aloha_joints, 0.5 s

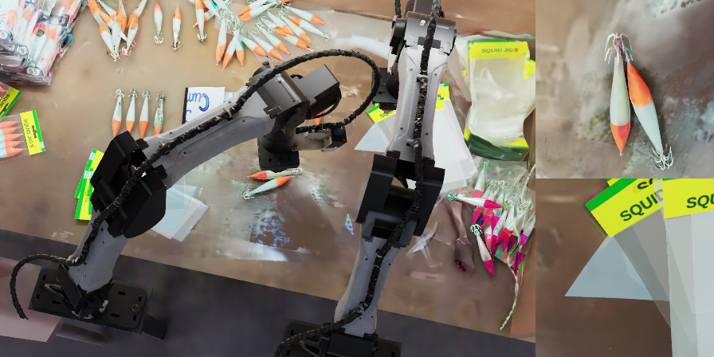R joints -1 129 125 -87 0 -10, 431 -236 133, -1 0 -100, 16 -99 0, 20. L joints -43 122 111 -79 0 30, 301 -49 121, -1 1 -100, -95 -30 0, 44. Camera -75 -114 1168, 30 6 -95, 21 -98 0
[-0.750, 2.131, 1.940, -1.386, 0.003, 0.519, 0.47, -0.012, 2.246, 2.179, -1.514, 0.004, -0.177, 0.22]

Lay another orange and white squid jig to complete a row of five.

[-0.699, 2.046, 1.546, -1.084, 0.004, 0.563, 0.23, -0.012, 2.246, 2.179, -1.514, 0.004, -0.177, 0.21]
